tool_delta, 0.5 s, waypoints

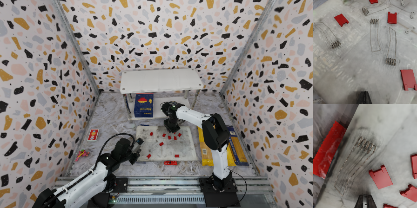R 106 812 447, -7 100 -1, 53 3 -85, 6. L -94 805 305, 54 69 48, 67 0 -75, 0. Camera 864, 1 76 65, 100 -1 0

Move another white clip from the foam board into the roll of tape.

R531458441532521479495 L496499501500499500500
